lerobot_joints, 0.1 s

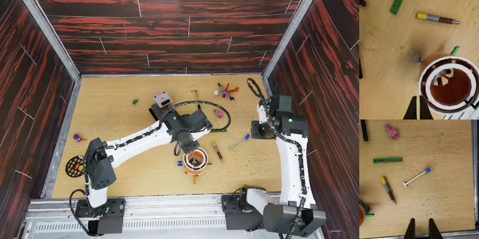R joints -10 66 72 -74 -2 -6, 238 -340 230, 37 -3 -93, -6 -100 1, 16. L joints -61 111 103 -65 -1 0, 216 -72 165, 14 -24 -96, -87 -49 -1, 7. Camera -108 -8 936, 50 -3 -86, -3 -100 1
{"right_j1.pos": -9.6, "right_j2.pos": 65.6, "right_j3.pos": 72.2, "right_j4.pos": -74.4, "right_j5.pos": -2.4, "right_j6.pos": -5.7, "right_grip.pos": 17, "left_j1.pos": -60.6, "left_j2.pos": 111.1, "left_j3.pos": 103.2, "left_j4.pos": -65.4, "left_j5.pos": -0.8, "left_j6.pos": 0.4, "left_grip.pos": 7}

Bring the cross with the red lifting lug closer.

{"right_j1.pos": -9.6, "right_j2.pos": 65.6, "right_j3.pos": 72.2, "right_j4.pos": -74.4, "right_j5.pos": -2.4, "right_j6.pos": -5.7, "right_grip.pos": 17, "left_j1.pos": -60.7, "left_j2.pos": 111.5, "left_j3.pos": 104.8, "left_j4.pos": -69.6, "left_j5.pos": -0.6, "left_j6.pos": 0.8, "left_grip.pos": 7}
